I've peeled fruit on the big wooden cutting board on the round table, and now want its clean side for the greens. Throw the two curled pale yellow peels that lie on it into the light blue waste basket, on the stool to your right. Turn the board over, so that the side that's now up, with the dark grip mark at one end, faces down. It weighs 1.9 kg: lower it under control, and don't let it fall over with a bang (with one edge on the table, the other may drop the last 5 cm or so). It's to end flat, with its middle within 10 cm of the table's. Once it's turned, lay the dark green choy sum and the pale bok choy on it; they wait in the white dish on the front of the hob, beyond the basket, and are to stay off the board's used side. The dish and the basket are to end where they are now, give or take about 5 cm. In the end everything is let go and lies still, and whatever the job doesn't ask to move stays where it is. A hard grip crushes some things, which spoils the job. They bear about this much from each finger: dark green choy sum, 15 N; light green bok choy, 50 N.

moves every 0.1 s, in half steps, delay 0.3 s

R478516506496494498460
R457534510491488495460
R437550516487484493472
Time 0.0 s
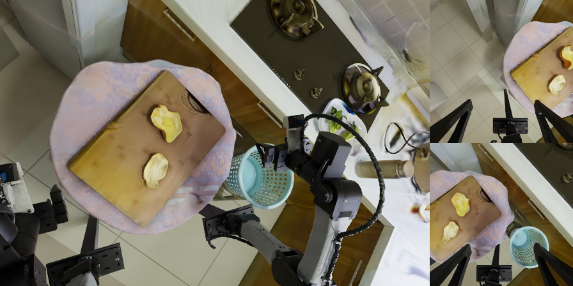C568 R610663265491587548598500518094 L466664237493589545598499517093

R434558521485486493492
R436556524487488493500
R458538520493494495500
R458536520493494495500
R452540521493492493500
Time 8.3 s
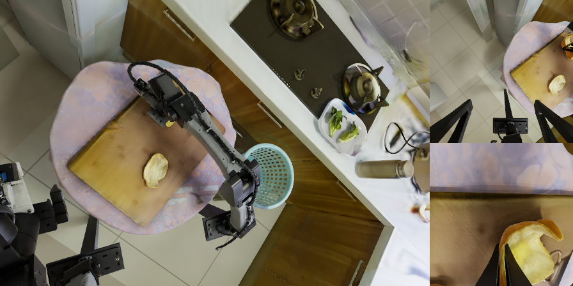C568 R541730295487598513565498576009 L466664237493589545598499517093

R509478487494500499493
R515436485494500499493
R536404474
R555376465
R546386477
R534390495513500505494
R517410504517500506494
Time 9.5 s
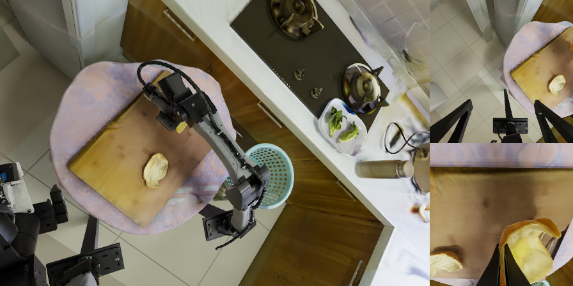C568 R548722289491599504566503575008 L466664237493589545598499517093

R499460514512500503494
R503484510506500501494
R503504506
R502510504
R502510502
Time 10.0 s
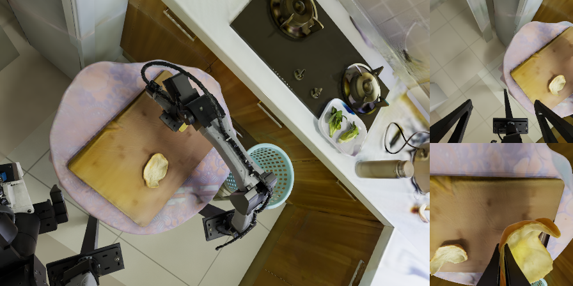C568 R547713289487599509565501576008 L466664237493589545598499517093

R500510502
R500510502
R498510502
R498510500
R498510500
R498510500
R498508500
R523506488498506498494
R550504475498510498494
R575500463496516496494
R585472462500518500494
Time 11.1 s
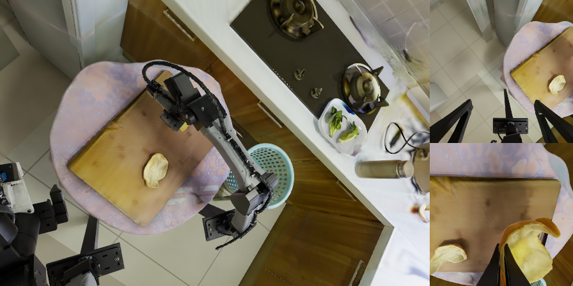C568 R548713290487599510565501576008 L466664237493589545598499517093

R579452468508520503494
R554456477509514505494
R554468473506514503494
R559478468502516502494
R574482457500518500494
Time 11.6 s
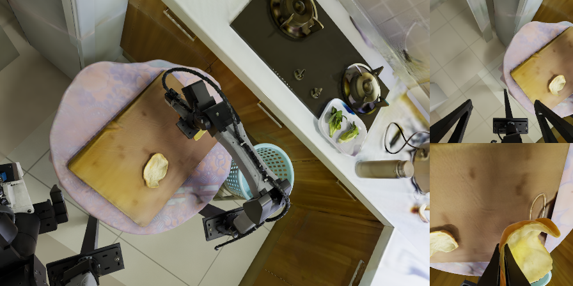C568 R563715283492599506571502570008 L466664237493589545598499517093

R559478468500516500494
R557476468502516502494
R561482464502516500494
R576488450498518498494
R561484462500514500494
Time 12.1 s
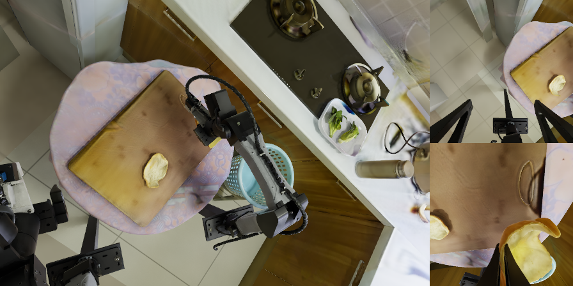C568 R575713278493600506578502563008 L466664237493589545598499517093

R561486464500514500494
R564494458500512498494
R573500449498512498494
R556496460500510498494
R557498464502508500494
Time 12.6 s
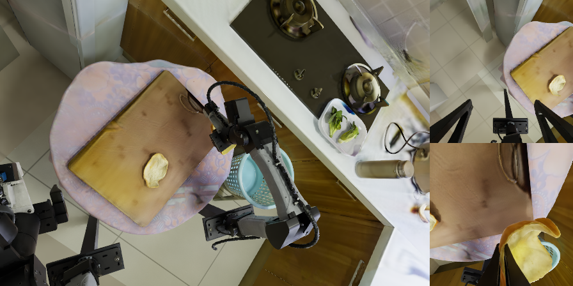C568 R588712272494600506584502554008 L466664237493589545598499517093

R561504462500508500494
R572510451498510498494
R555504463500508500494
R551508465500506500494
R555514463500506500494
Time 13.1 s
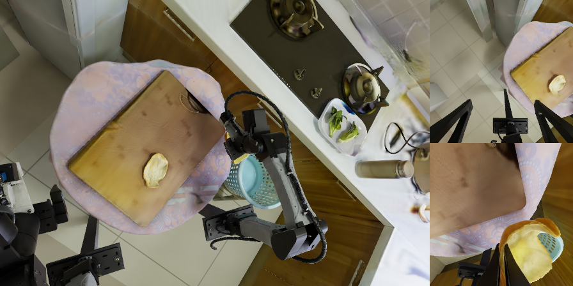C568 R602714265496600504589502546008 L466664237493589545598499517093

R566520455500508498494
R551514463
R547514467502504500494
R551520467502504500494
R564528458500506500494
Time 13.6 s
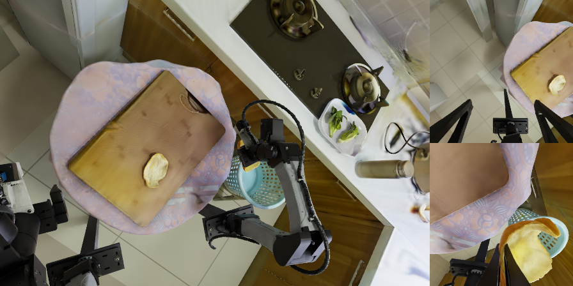C568 R615718257497600502593502537008 L466664237493589545598499517093

R547520465
R543520468502502498494
R547524469502502498494
R560532460500504498494
R547524467
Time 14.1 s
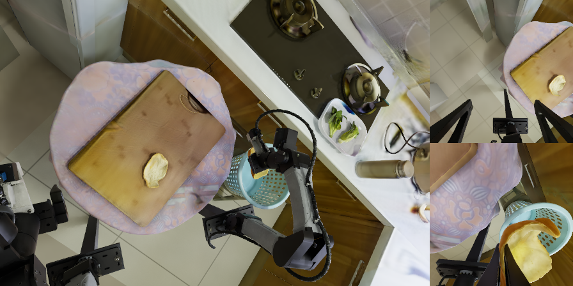C568 R626723251497600500595502530008 L466664237493589545598499517093

R545526469500500498494
R547532467500502498494
R556538460498504500494
R545534465496504500494
R535530472496500500494
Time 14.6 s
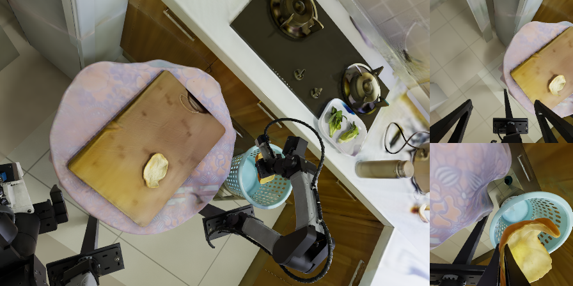C568 R638728246499600502597500525008 L466664237493589545598499517093

R528526477
R524524476498500500494
R522522474
R514518479496500500494
R510516481
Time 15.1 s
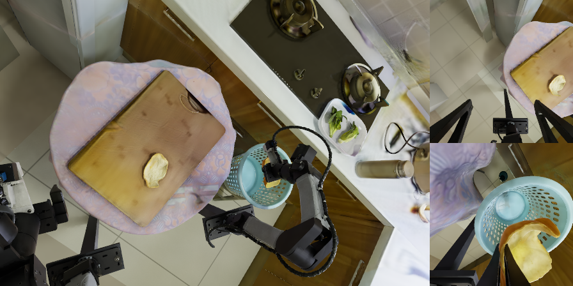C568 R647733242500600501598500520008 L466664237493589545598499517093

R506516481
R504514482496500502494
R504514482
R502514482
R498512482
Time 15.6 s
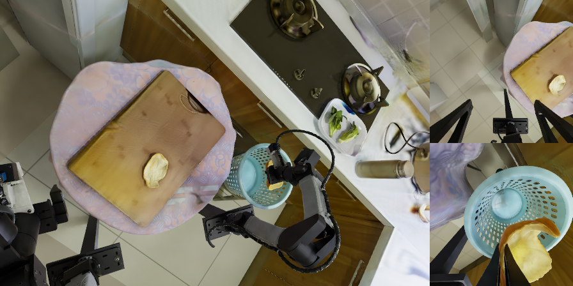C568 R653736239501600501598499518008 L466664237493589545598499517093

R492510485
R489508487
R489506487
R487506487496500504494
R487506487496502504494
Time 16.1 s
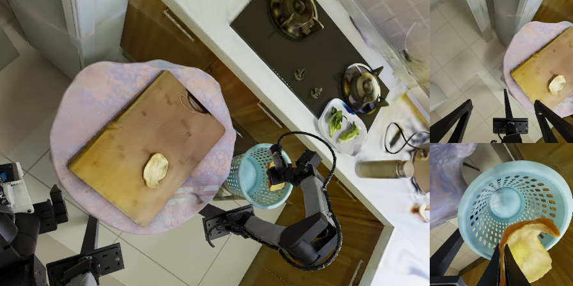C568 R655737238502600501598498518007 L466664237493589545598499517093

R489506489
R493502493
R495500494
R496500496
R496500496
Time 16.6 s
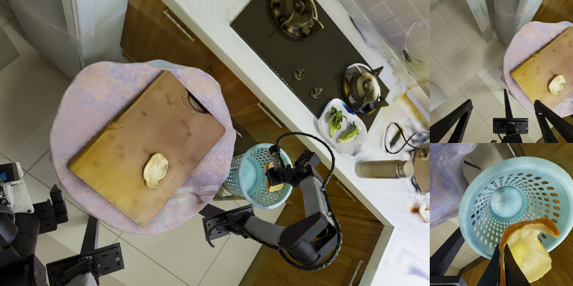C568 R654738237501600500598499518007 L466664237493589545598499517093

R496498498
hold
hold
hold
hold
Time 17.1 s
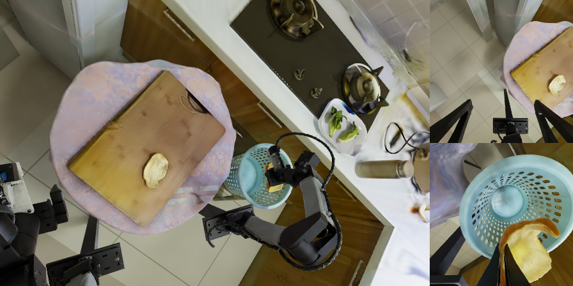C568 R654738236500600499598500518007 L466664237493589545598499517093

hold
R492472505500502500540
R485446510500506500540
R470410519502512500540
R455386531504516498540
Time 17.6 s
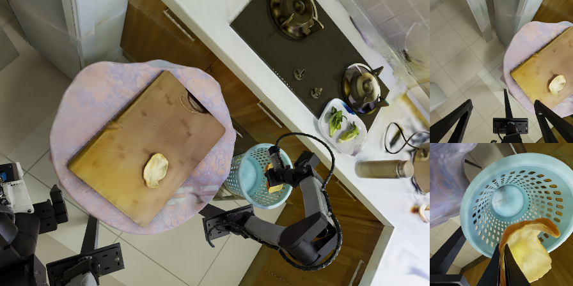C568 R654738236500600499598501517013 L466664237493589545598499517093

R437402530500520500540
R422430524496522502522
R417454518494524505506
R420464520494526505500
R425462529498526500500
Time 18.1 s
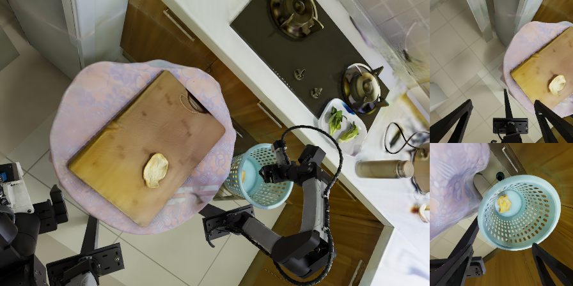C568 R646722242502600502599498512090 L466664237493589545598499517093

R425462535502526500500
R450472527504522498500
R450474527504524500500
R443470532504524500500
R428466541506522497500
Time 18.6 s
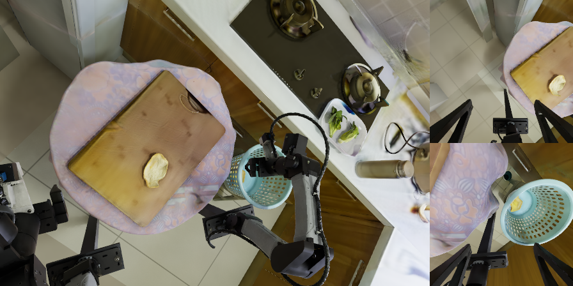C568 R631717246500600497600500505093 L466664237493589545598499517093

R447474533504518500500
R449482529502522500500
R442484528500524500500
R423480536500522500500
R445482530502516500500
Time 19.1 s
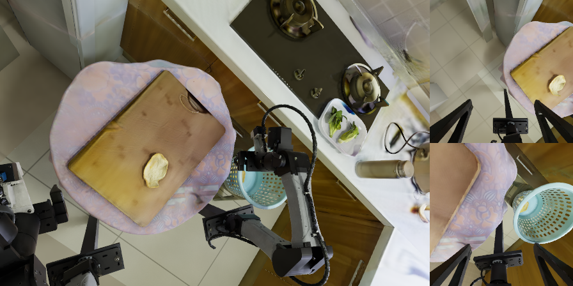C568 R617712251501600499600499495093 L466664237493589545598499517093

R446486525502520500500
R438488520502522500500
R418486526502522498500
R438488524502518500500
R442492520502522500500
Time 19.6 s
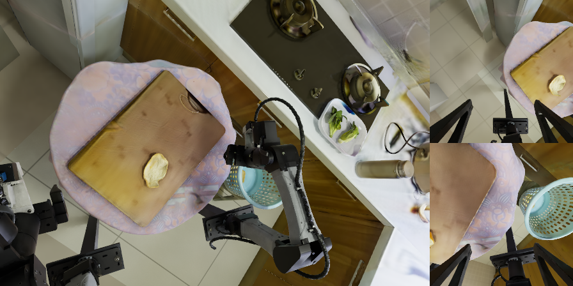C568 R607710254500600498599499486093 L466664237493589545598499517093

R435496514502524500500
R417496514502524498500
R435496514504518500500
R439498510504522500500
R434502506504524500500
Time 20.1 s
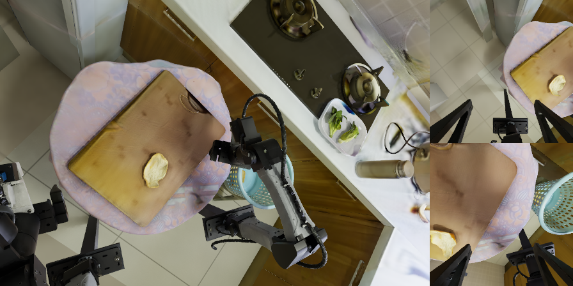C568 R591709256500600498597499477093 L466664237493589545598499517093

R414504506504524500500
R433504509504518500500
R436508506504520500500
R430510503506522501500
R413514498506524501500
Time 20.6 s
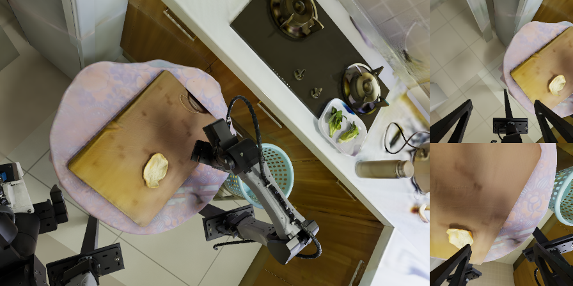C568 R577709254501600497595498468093 L466664237493589545598499517093

R430510503506518501500
R430510505508520503500
R426512503508522503500
R418514500508522503500
R428514501506516501500
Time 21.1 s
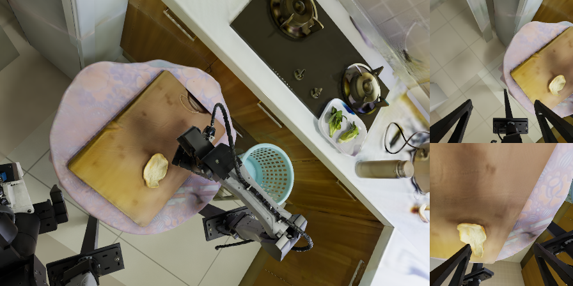C568 R565712250502600496591496459093 L466664237493589545598499517093

R438512506506516501500
R446508507506516503500
R448508507506514503500
R452508505506512503500
R456508506506510503500
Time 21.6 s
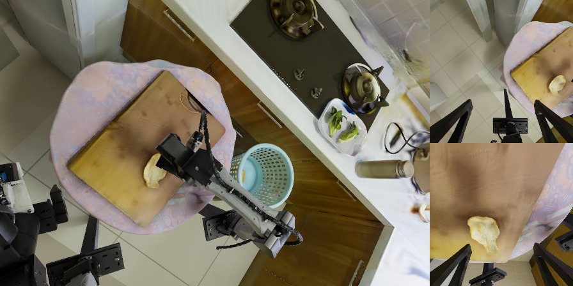C568 R554714247503600496587496450093 L466664237493589545598499517093

R461506508506508503500
R465506509504506502500
R465506509504504502500
R467506509504504502500
R468506505504504502500
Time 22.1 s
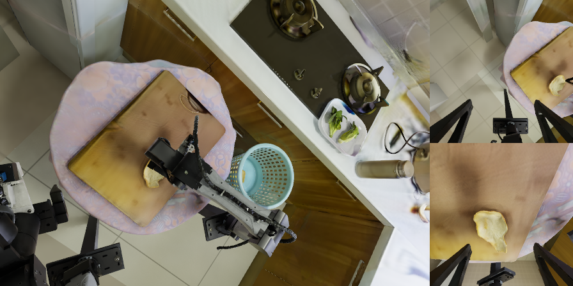C568 R548716246502600497583497445093 L466664237493589545598499517093

R475504507
R479504508
R483504512
R483504512
R483504512
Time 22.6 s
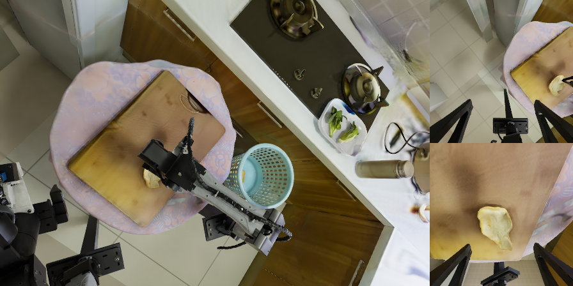C568 R545716245502600497582497443093 L466664237493589545598499517093

R483504512
R485502510
R491500507
R496498504
R500500504
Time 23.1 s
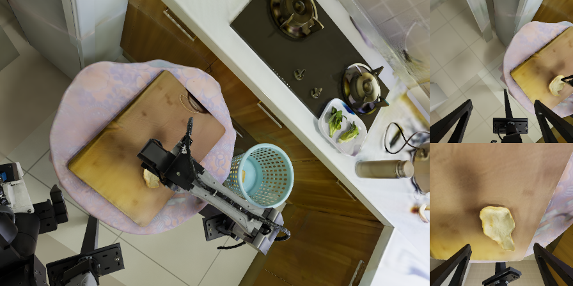C568 R543717246502600498582497442093 L466664237493589545598499517093

hold
hold
hold
R502516502
R502532500
R502552498
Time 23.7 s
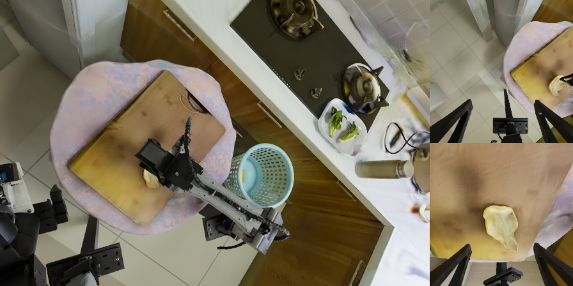C568 R542717246501600499582499443093 L466664237493589545598499517093

R506566495
R506554495
R502546498
R502538500
R504538498
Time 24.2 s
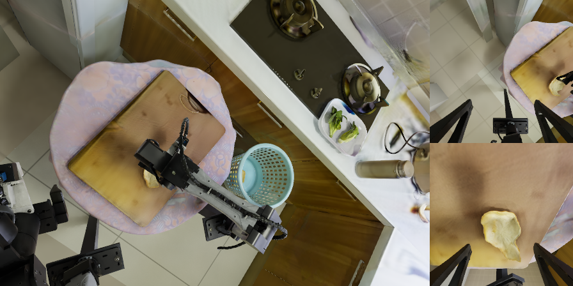C568 R542723246501600499582498443093 L466664237493589545598499517093

R506532495
R506528495
R508526495
R509530493
R511532491
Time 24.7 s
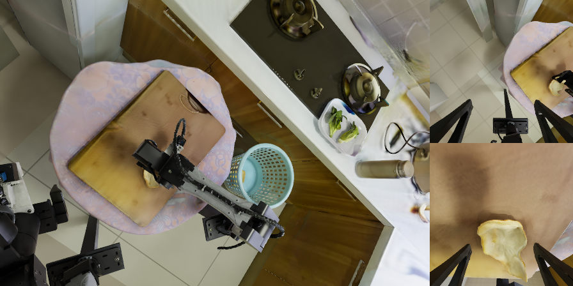C568 R542729247500600500582500443093 L466664237493589545598499517093

R509532493
R509526493
R509520493
R509516493
R509512491
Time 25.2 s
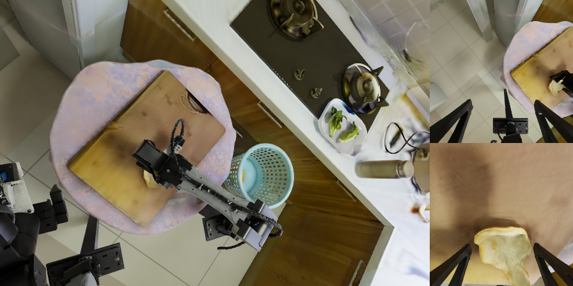C568 R541732247500600500582500443093 L466664237493589545598499517093

R511512491
R511512491
R513512491
R511510491
R508506495
